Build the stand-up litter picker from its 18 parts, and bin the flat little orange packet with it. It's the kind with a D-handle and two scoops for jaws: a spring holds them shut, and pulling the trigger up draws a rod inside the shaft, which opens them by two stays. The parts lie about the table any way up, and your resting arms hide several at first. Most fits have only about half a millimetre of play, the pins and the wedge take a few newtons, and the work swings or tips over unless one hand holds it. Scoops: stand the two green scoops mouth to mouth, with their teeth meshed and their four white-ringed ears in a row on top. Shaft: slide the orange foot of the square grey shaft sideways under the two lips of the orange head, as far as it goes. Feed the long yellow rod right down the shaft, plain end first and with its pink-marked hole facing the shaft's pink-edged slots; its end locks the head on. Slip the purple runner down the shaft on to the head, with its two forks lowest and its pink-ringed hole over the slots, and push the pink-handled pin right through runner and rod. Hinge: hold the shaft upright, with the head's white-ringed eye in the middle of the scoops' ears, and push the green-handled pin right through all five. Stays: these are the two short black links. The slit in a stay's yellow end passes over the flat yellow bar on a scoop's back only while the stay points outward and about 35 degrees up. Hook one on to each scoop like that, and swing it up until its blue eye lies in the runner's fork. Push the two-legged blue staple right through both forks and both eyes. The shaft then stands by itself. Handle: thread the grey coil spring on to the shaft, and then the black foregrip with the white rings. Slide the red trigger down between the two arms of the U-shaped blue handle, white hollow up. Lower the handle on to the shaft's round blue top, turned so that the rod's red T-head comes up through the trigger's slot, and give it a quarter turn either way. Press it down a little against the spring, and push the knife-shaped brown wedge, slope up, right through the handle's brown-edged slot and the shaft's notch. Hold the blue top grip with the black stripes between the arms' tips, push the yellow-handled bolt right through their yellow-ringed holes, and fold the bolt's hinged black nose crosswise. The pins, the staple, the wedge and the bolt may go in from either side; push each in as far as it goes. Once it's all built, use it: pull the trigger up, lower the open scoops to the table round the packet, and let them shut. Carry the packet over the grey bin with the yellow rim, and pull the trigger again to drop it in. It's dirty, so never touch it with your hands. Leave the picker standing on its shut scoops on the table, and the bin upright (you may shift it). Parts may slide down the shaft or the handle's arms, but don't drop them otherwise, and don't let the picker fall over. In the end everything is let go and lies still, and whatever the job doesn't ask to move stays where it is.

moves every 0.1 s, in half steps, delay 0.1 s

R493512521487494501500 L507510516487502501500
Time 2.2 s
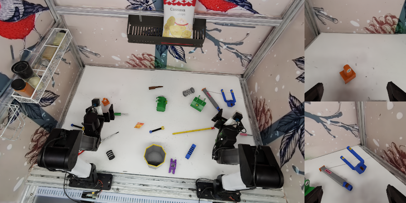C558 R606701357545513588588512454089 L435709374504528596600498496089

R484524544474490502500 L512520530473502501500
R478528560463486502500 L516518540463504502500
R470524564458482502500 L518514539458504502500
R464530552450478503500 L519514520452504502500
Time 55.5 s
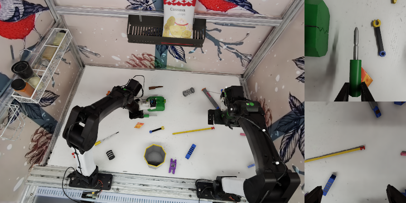C558 R584689341502597526600500492089 L491714362536593503517496401015

L556470507508482509490
L555490508507480507490
L556508510506476506490
L570510516507472504490
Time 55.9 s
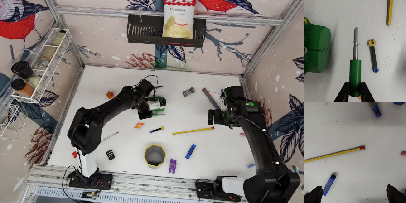C558 R584689341502597526600500492089 L501711360533594506522498402015

L560500517510478502490
L567498524513476496490
L569500531514472492490
L584508536516470490490
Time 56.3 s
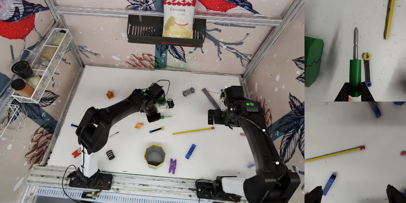C558 R584689341502597526600500492089 L512713358532594508530498405015

L567504532514476492490
L574502531516476490490
L578498536516472488490
L594502537517470486490
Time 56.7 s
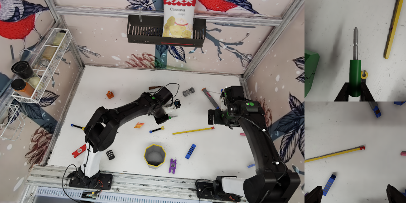C558 R584689341502597526600500492089 L522717358533594512538498408015

L573500533514476489490
L574500528514474489490
L579498533514472489490
L594500537517470486490
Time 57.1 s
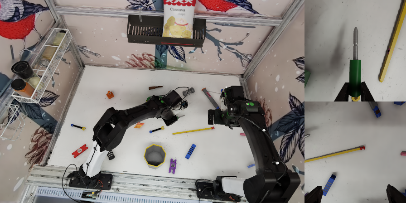C558 R584689341502597526600500492089 L533720359535592516547498412015

L573498533517476489490
L572502525514474489490
L574502528514472489490
L584500536516470488490
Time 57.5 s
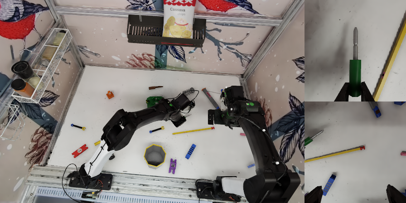C558 R584689341502597526600500492089 L545722359537591521554498416015

L569500528514474489490
L550510524513478490490
L535514525513480493490
L533516529513482493490
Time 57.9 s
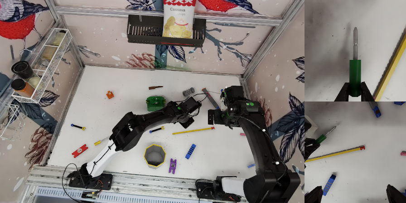C558 R584689341502597526600500492089 L553726359537590525561497420015

L533512529514486492490
L528506526514490492490
L522500526514492492490
L518500527516492493490
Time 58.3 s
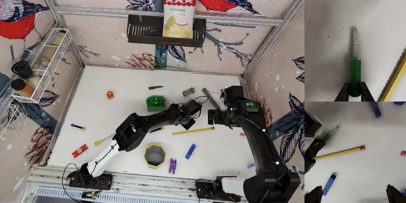C558 R584689341502597526600500492089 L555730360537589526563497422015

L516506526514492495490
L512514524513492496490
L509518521511494497490
L508512520511494497490
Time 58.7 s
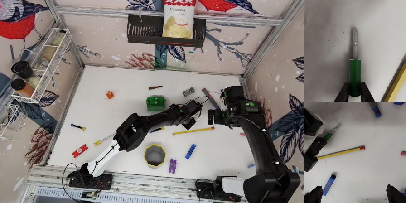C558 R584689341502597526600500492089 L556731361538588527564497423015

L507508519511494497490
L505506517511494497490
L505504517510494499490
L505504517510494499490
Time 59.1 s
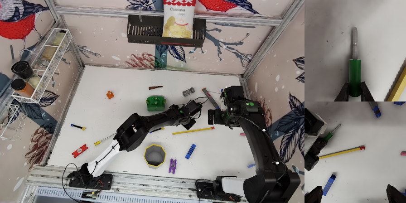C558 R584689341502597526600500492089 L556732361538588528564497423015

L505502517510494499490
L507500516510496499490
L505500511507496499490
L503498506
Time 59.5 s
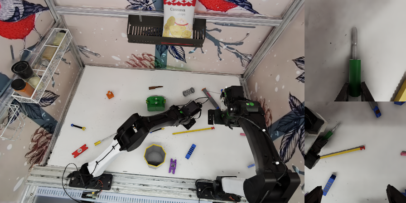C558 R584689341502597526600500492089 L557732363538587532565499424015

hold
hold
hold
hold
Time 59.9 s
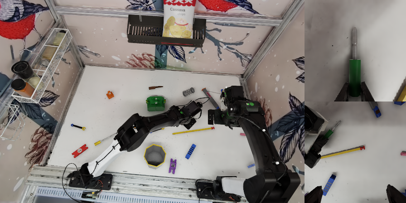C558 R584689341502597526600500492089 L557732363538586533566500425015

hold
L499500499500502500516
L499500499500502500516
L499500499500502500514
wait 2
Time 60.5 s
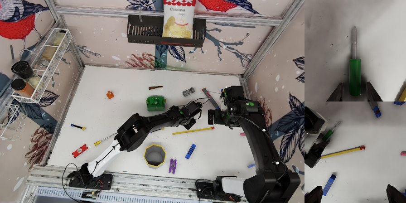C558 R584689341502597526600500492089 L557733363538587533566500425030

L500496500
L500496500
L501494501
L503492500
L503492500
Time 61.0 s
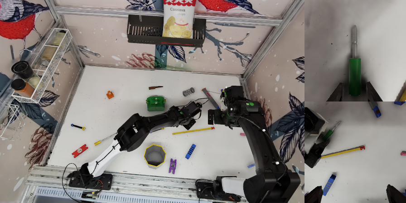C558 R584689341502597526600500492089 L557733363537587533565500424030

L503494500
L501494501
L501494501
L501494501
L501494501
L501494501
L501494501
L501494501
L501494501
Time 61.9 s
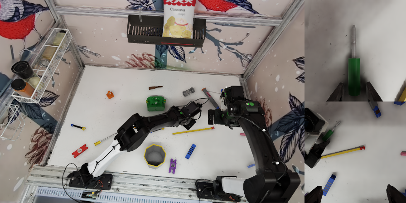C558 R584689341502597526600500492089 L557733363538587532565500424030

L496474499
L490452493
L463432488500490500500
L438418487500480500500
L414436488500470500500
L404464495500462500500
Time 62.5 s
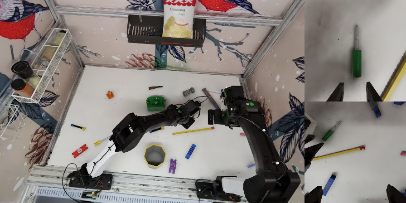C558 R584689341502597526600500492089 L551722360537586534568499427030

L410494498499460501500
L411508505500456500500
L408504511501454499500
L412496512503456497500
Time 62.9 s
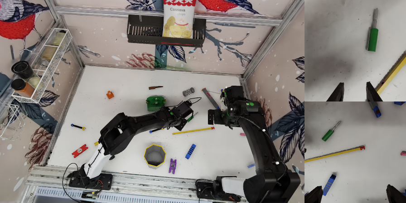C558 R584689341502597526600500492089 L536723356529588538579500439030

L413486517504454496500
L412484515506454494500
L413490514506456497500
L408496511504454499500
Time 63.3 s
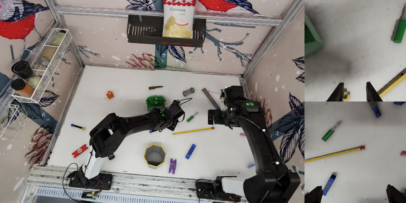C558 R584689341502597526600500492089 L524722356522588543589499455030

L405496511504454499500
L408498508503456500500
L404496507504454501500
L401496506504454501500
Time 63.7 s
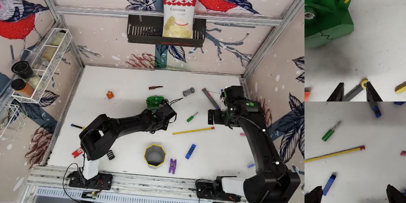C558 R584689341502597526600500492089 L512721356515587547596499472030

L401502501503456503500
L397502502503454503500
L392504501501454504500
L397504497500456506500
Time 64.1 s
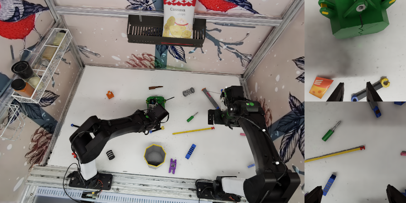C558 R584689341502597526600500492089 L499720356507587549600497491030

L393504495500456506500
L391504494500456506500
L395506492498458507500
L393506492500456508500
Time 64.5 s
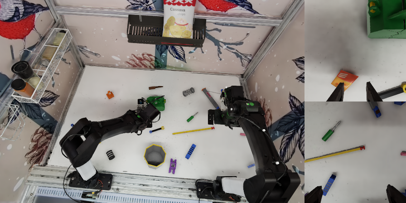C558 R584689341502597526600500492089 L486719356498587550599496510030

L390508489500456508500
L393510487498458510500
L390508486497456508500
L388506488497456508500
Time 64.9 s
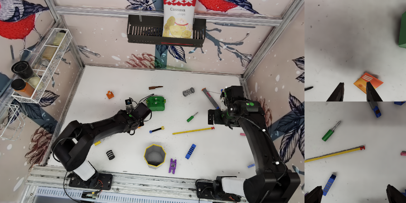C558 R584689341502597526600500492089 L473719356489587548596496529030

L393506484497458508500
L390506481498458510500
L391508479498458510500
L396508481496460510500
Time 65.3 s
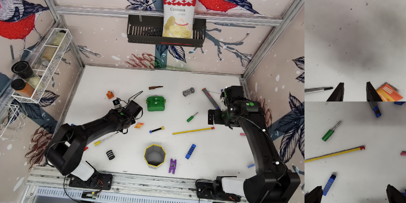C558 R584689341502597526600500492089 L460719355481587546588495547030

L393508481496460510500
L391508479496460510500
L397508474494462511500
L397508474493460510500
